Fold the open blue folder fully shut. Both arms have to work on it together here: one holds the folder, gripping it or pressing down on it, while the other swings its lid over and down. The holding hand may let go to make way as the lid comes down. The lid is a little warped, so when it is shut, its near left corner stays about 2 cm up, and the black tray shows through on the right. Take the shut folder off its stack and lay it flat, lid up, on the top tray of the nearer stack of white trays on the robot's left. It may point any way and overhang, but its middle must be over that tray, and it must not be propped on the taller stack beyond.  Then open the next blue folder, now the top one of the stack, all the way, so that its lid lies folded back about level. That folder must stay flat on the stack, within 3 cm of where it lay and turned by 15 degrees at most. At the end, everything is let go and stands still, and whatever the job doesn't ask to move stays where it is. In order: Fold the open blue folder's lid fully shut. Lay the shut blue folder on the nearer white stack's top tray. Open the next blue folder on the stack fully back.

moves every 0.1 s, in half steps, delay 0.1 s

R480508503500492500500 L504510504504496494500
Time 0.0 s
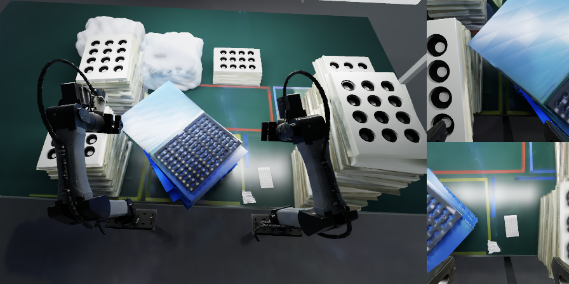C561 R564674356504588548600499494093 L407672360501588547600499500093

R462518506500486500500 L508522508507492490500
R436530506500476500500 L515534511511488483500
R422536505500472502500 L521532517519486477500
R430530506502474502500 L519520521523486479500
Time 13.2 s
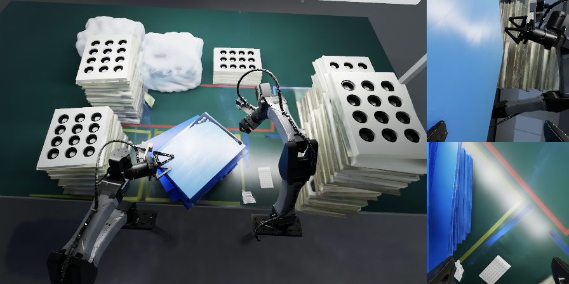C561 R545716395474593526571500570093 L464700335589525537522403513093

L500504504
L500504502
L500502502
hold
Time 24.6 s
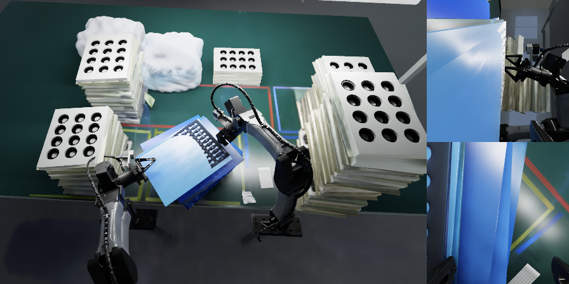C561 R520717380474593527572500570093 L446712339580514558510401511067

L501500518496486500500
L497498520496484500500
L487500517498486500500
L479500509500490502500
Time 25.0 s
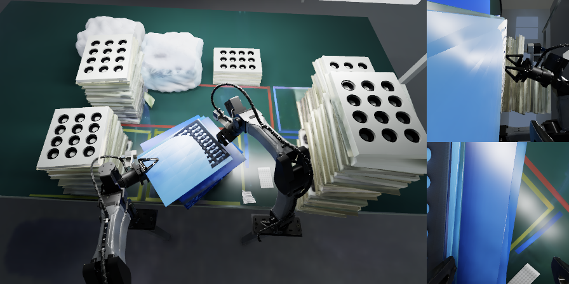C561 R521717380474593527572500570093 L448712339579515559509401512067

L468500504502492500500
L462498498504496498500
R500498504 L464500500504496498500
R500498504 L472498504504496498500
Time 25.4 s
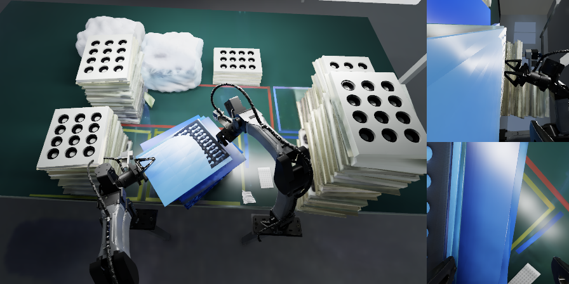C561 R520717379474593526571500570093 L444712340577514562507401513067

R500498504 L478492507506498500500
R500498504 L479490509508496500500
R500498504 L479490511508494502500
R500498504 L481488515510492503500
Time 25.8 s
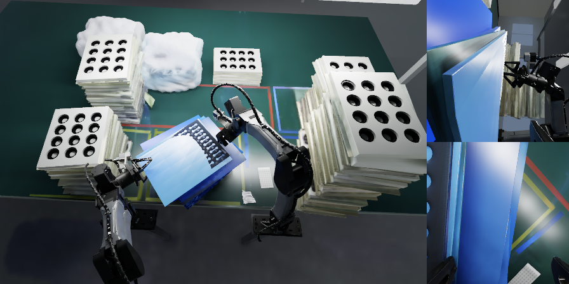C561 R520717379474593526571500570093 L441713340577511563504401513067

R500498504 L481492517508490504500
R500498504 L481498517504490502500
L481500517502488498500
R500498504 L481500515500490500500
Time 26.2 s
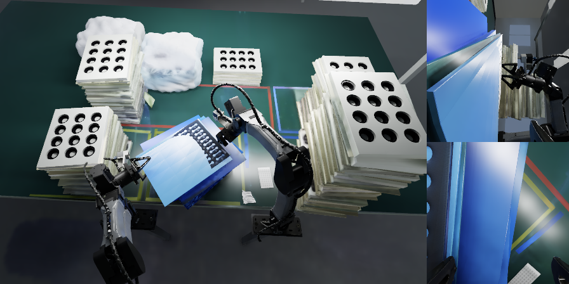C561 R520717379474593526571500570093 L440712341576509564504401509067

R500498504 L485498511500490500500
L485496511500490502500
L487496511500492502500
L487498511500492502500
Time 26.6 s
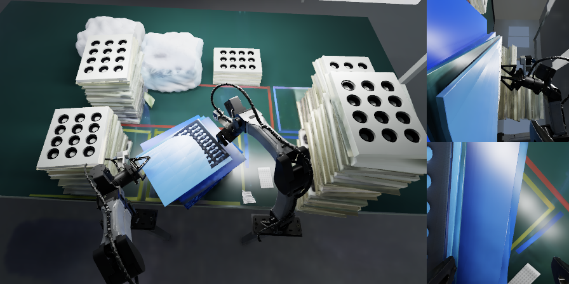C561 R520717379474593526571500570093 L440712341575508565503400509067

L488500509500492502500
L490500509500494502500
L492500506
L494500504
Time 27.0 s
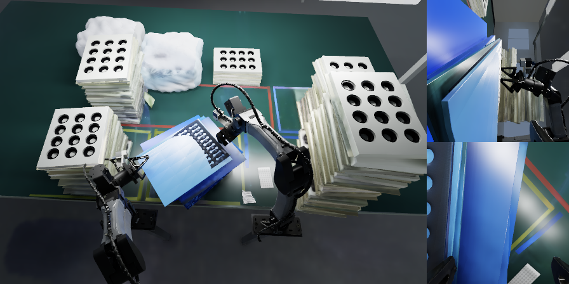C561 R520717380474593527571500570093 L439712342574509567503400509067

L496498502
hold
hold
hold
R516492505500500500465 L500498500500500500460
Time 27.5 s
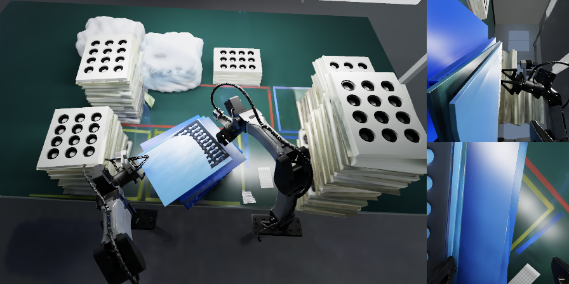C561 R520717380474593527571500570093 L438712343573509568504400509067

R533482508500500500465 L500500500500500500460
R555470513498500500481 L502502500500500500460
R575464516 L502502500500502500472
R556470507 L502502500500502500484
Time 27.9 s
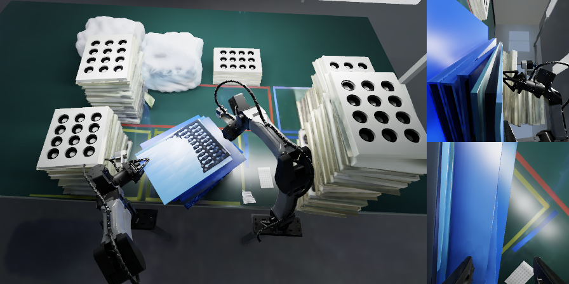C561 R525714382475593527573500569059 L438712343573509568503401510016

R542478498498494500500 L502502500502502502486
R533480490498492500500 L502504500502502502486
R519480491500492502500 L502504498502500502486
R512480493500494502500 L502504498
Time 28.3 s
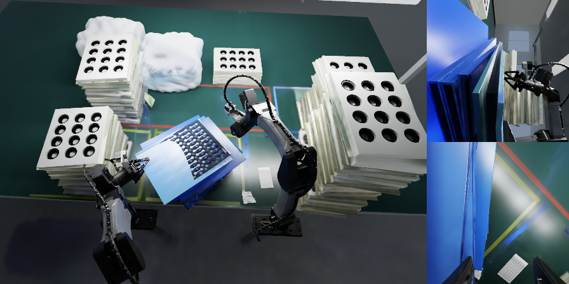C561 R533712384475593526573500568059 L438712343573509568503401510015

R506482492 L500488500504500500490
R500484492 L500474500506500498490
R500488492 L500474500506500496490
R500488492 L500466500506500494490
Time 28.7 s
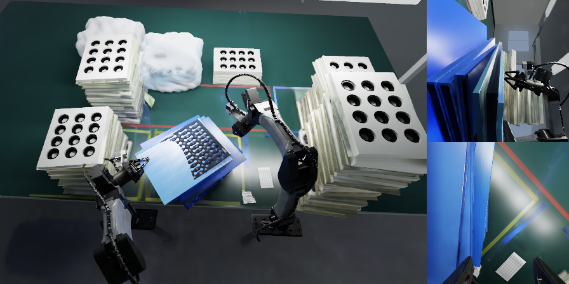C561 R534711384475593525572500569059 L438711343573508568503400508015

R500488494 L500464500504500492490
R502488496 L502464498501500490490
R502488498 L502468498499500490490
R502490498 L502470498499500488490
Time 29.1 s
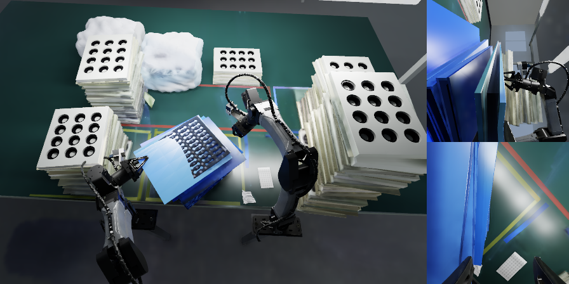C561 R534711383474593525571501570059 L438707343572505569504400504015

R500494500 L502470498499502488490
L502470498499502490490
L504472496499502490490
L504476496497502490490
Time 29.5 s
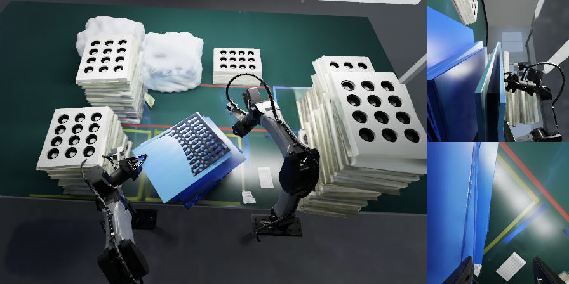C561 R534709383474593526571501570059 L438704343572502569502400502015

L504480496498502492490
L504486496496502492490
L504488496496502492490
L502490498496502492490
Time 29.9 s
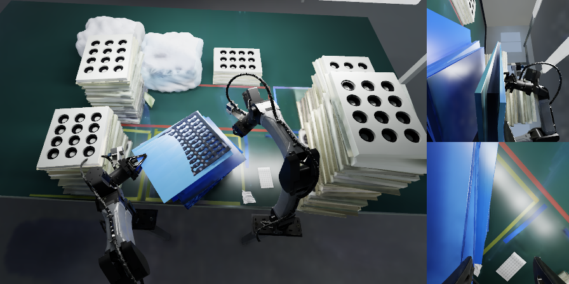C561 R534709383474593526571501570059 L438703343572501569501400501015

L502492498496502492490
L502492498498502494490
L502494498
L502498498
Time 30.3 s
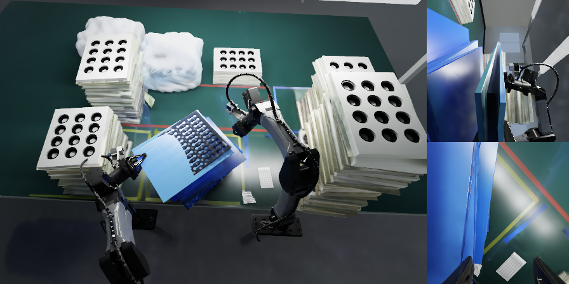C561 R534709383474593526571501570059 L438701343572500569498400502015

hold
hold
hold
L500504500
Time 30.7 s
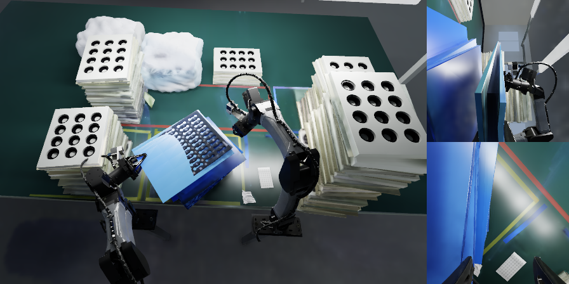C561 R534709383474593526571501570059 L438701343573500569497400502015

L500504500
L500504500
L500504500
L500504500
L500504500
L500504500
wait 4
R506498496506496502500 L496478504
R511494489510490505500 L494454506500496498490
R519490483519484509500 L494422508502494498490
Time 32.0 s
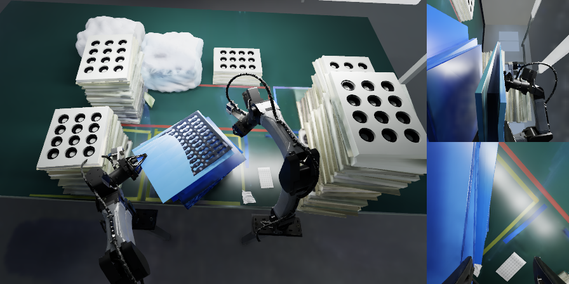C561 R534710383474593526571500571059 L438701343573500569497400504015

R523478479525480513500 L492396508506490500490
R517464483531480514500 L490398509504490498490
R511462485535476514500 L467420516500480496490
R509468481535474514500 L443438525498472494490
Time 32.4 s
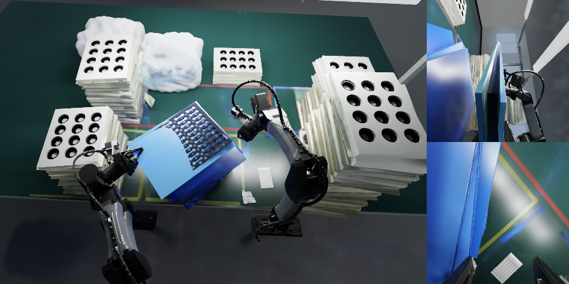C561 R538710379468590530566498575059 L437687343571498570498400499015

R511474479533474514500 L428448532498466494490
R509474479535474514500 L418458533498466494490
R505472482535474514500 L414466529500468498490
R503474480537472512500 L409470525504466502490
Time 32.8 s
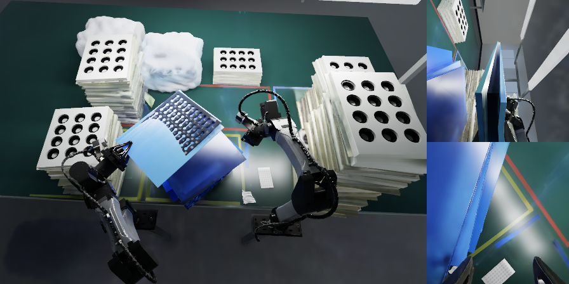C561 R541708376460584538559492580059 L427683348558498581494400502015

R501476486531478510500 L435470518506476504490
R499478484531478510500 L437468512508478508490
R499478482531478510500 L426466508511476509490
R503480476533476510500 L408466507511472509490
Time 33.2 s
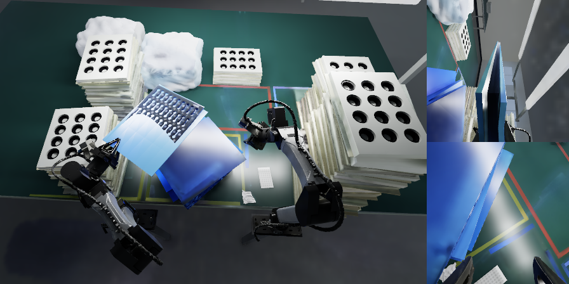C561 R543706373453577543552484584059 L415683351545499589491400503015

R501480480529480510500 L430468506509480510490
R497480480529478510500 L436464500509482512490
R495482476531478510500 L433462492509482515490
R496486472533476510500 L417464489509476515490
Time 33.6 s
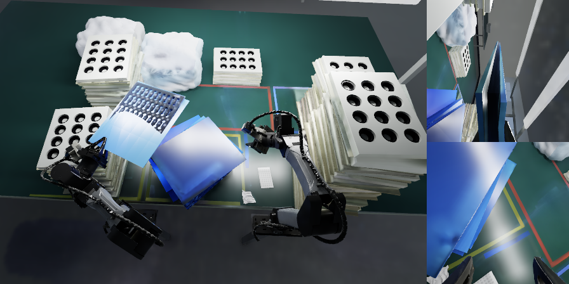C561 R544705370447570547546477586059 L402683352531499595489401502015

R497484476529480508500 L435466492507482514490
R495482478531480508500 L437472490507482512490
R493484476533478508500 L433470482507482512490
R494490468535476508500 L418468475507476514490
